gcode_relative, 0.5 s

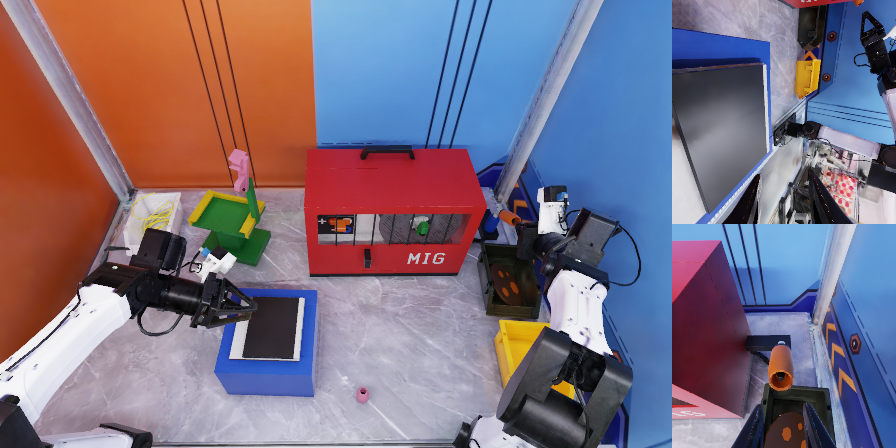R 409 -472 234, 89 0 -46, 0 -100 0, 30. L 225 100 216, 0 -89 -46, 0 -46 89, 35. Camera -127 -58 873, 65 -1 -76, -1 -100 0

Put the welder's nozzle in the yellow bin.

T1 G91 G1 X30.2 Y1.3 Z-20.7 A0.0 B-0.4 C0.2 S44.5
T2 G91 G1 X0.0 Y0.0 Z0.0 A0.0 B0.0 C0.0 S35.9
